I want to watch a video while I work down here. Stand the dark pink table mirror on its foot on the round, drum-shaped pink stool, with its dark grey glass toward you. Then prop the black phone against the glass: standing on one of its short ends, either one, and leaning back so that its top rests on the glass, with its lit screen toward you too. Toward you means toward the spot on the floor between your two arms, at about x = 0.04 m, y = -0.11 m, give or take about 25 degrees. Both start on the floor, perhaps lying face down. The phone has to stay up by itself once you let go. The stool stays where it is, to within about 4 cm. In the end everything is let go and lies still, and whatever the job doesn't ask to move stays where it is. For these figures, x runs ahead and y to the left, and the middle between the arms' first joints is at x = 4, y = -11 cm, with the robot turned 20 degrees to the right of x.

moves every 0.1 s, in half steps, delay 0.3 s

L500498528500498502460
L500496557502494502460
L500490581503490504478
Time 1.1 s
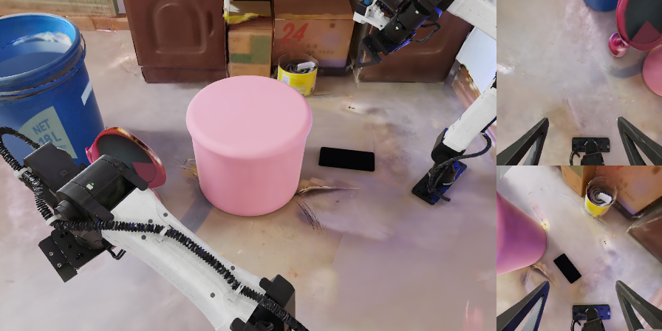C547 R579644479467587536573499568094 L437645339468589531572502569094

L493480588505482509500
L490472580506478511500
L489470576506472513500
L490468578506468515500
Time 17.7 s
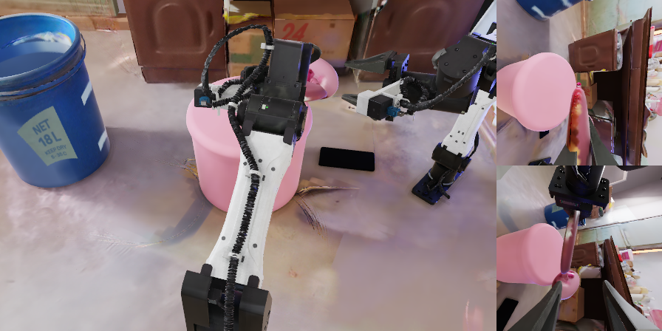C547 R543606400412515544496404526057 L499610403470536588503408538010

R501492506494498503500 L504490514506500499492
R501492506494498503500 L504496512
R501494506494498503500 L503500508
R501494506 L501504508
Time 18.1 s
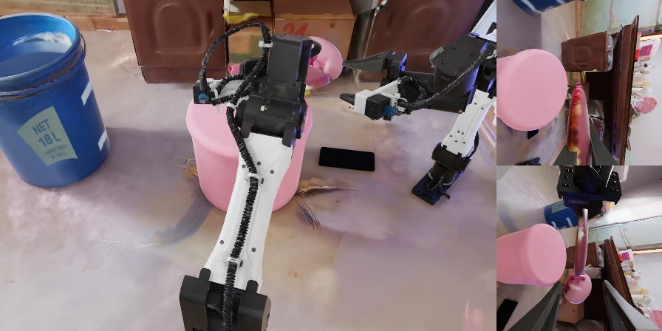C547 R543606400412516544496404526057 L500607404470532590501406533010

R501494506 L501504506
L501506506
L501506506
R498504498 L498504502
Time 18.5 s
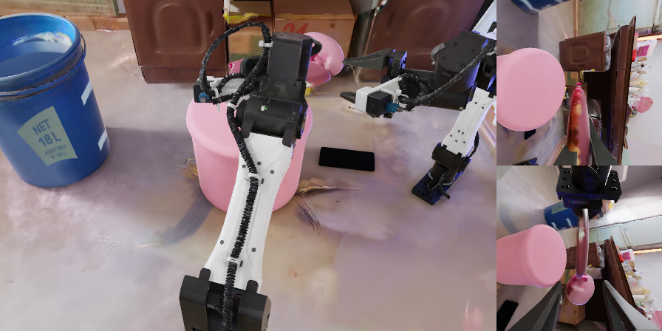C547 R543605401411515543497404529057 L500606405471531591501405532010

R500504498 L498502500
hold
hold
hold
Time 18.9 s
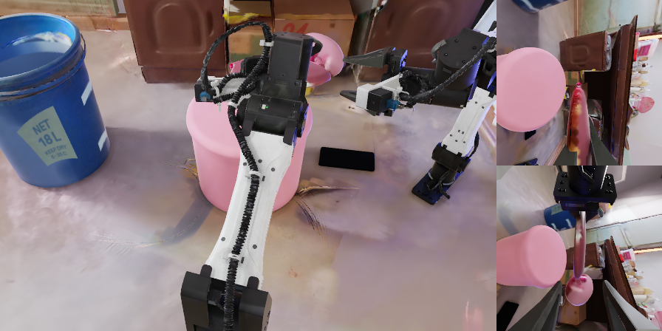C547 R543605401411515543497404529057 L500607406470531590501406533010

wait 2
R482506513
R462512528
R451512536498502500500
R452504527
R460494514495496505500
R466498503496494503500
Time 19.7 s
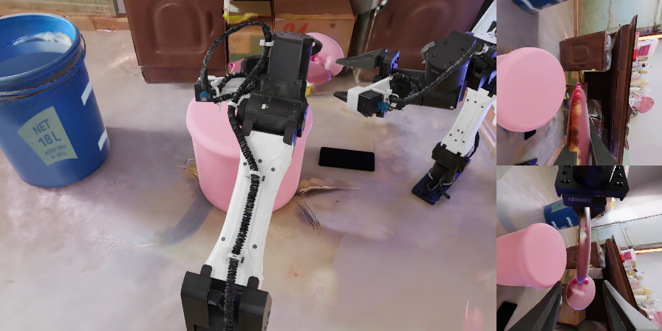C547 R538608406413517546496404527057 L500607406470531590501406533010

R468504501498494500500
R469508499
R469510497
R469512495
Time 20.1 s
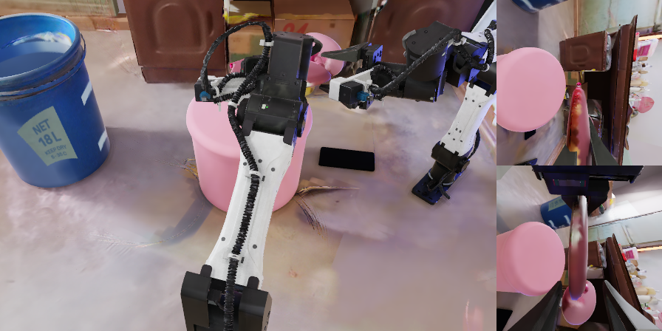C547 R534607410412516545498405530057 L500607406470531590501406533010

R473514492
R470516490
R468518491
R466520491
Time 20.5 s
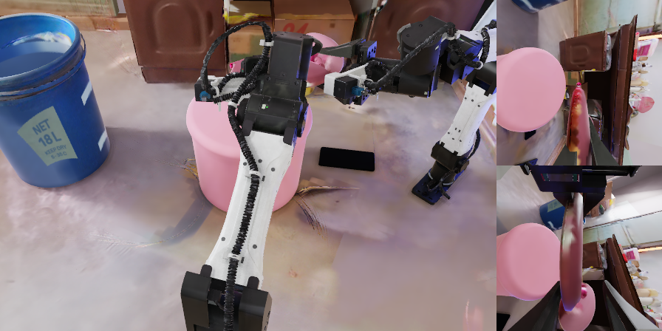C547 R532606412412516544499405531057 L500607406470531590501406533010

R472518490
R478516487
R480514487
R482514487
